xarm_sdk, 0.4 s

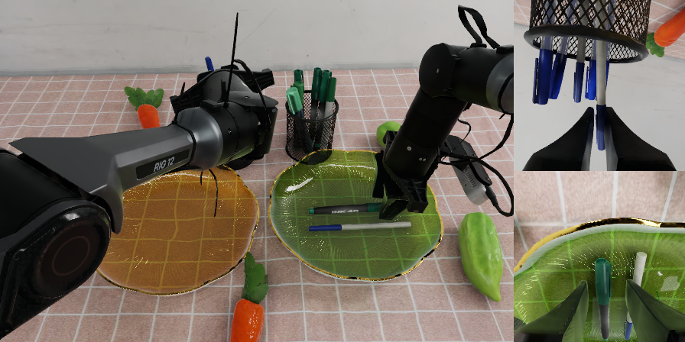R 427 -157 27, -2 19 -98, -100 -1 2, 36. L 572 95 155, 92 25 -31, -30 95 -10, 9. Camera 6 26 517, 71 1 -70, -1 -100 -3
right.set_servo_cartesian([426.9, -156.9, 27.3, 178.9, 11.0, -89.9])
right.set_gripper_position(304)
left.set_servo_cartesian([572.3, 95.2, 155.4, -161.8, 70.8, -145.4])
left.set_gripper_position(79)

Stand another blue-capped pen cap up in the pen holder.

right.set_servo_cartesian([429.4, -156.5, 21.9, 179.8, 11.0, -89.2])
right.set_gripper_position(298)
left.set_servo_cartesian([570.5, 94.3, 136.7, -161.2, 72.4, -142.2])
left.set_gripper_position(0)
